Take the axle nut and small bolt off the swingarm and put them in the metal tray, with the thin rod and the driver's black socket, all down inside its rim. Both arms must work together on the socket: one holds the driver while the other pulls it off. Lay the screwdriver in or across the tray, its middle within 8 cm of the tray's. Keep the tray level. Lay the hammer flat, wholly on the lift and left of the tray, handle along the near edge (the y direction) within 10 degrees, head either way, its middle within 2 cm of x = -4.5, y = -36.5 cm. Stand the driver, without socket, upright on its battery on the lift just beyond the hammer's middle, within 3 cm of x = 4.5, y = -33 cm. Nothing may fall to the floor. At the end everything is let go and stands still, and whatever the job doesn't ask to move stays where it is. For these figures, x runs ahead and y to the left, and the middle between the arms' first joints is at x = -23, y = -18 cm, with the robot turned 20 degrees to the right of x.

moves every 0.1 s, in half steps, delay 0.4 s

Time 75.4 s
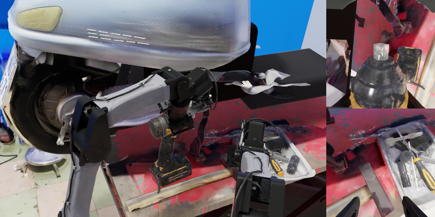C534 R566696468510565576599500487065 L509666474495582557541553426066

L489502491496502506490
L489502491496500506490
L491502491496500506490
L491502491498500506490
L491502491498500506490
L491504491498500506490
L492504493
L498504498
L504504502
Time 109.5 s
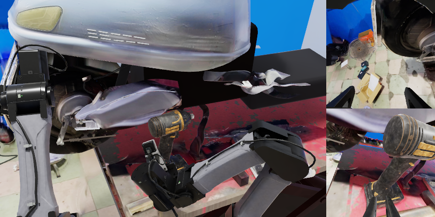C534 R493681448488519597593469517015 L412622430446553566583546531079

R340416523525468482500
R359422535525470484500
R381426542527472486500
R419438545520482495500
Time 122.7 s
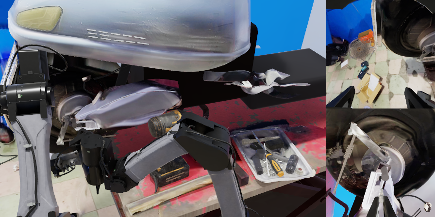C534 R441661456464501593467406488008 L412622430446552566583546531079

R651568460456518529493
R658582469456520527493
R664592479456522523493
R667592485454524523493
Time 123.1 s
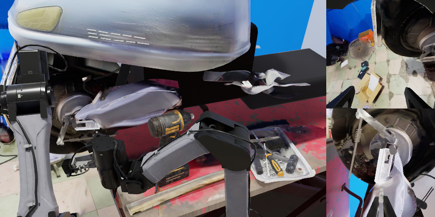C534 R455662451468507594479402500008 L412622430446552566583546531079

R673586498454528523493
R674584506454532523493
R674586512452534521493
R669588513451536519493
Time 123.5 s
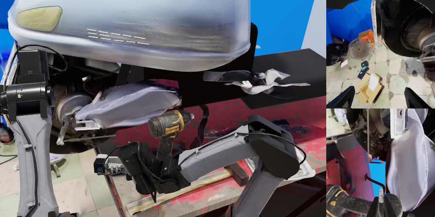C534 R480668447473520594501402521008 L412622430446552566583546531079

R667586515447538518493
R661586513445540518493
R656586510443540520493
R646590506440540524493
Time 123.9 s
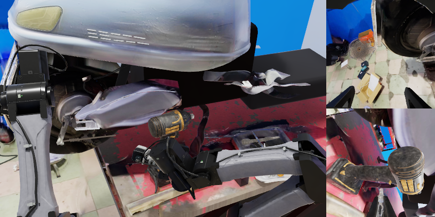C534 R507673451485533593527411536008 L412622430446552566583546531079

R634590505440538530493
R620584506441532536493
R605580513445528542493
R599568525451526549493
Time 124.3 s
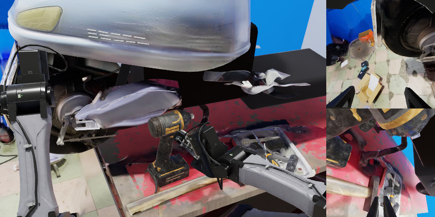C534 R538679458508548587555425536008 L412622430446552566583546531079

R590566532460524553493
R590566536468524556493
R570572535479520551493
R552568538487514543493
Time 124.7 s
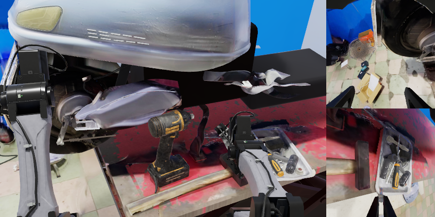C534 R568690460527571565578444528008 L412622430446552566583546531079

R518560535496504528493
R498556532503496518493
R488544525505494512493
R485546515503494510493
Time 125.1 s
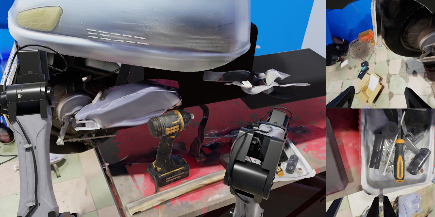C534 R587704462520589542594471517008 L412622430446552566583546531079

R482542505499496512493
R480532499497496512493
R480524499497496512493
R480522497495496512493
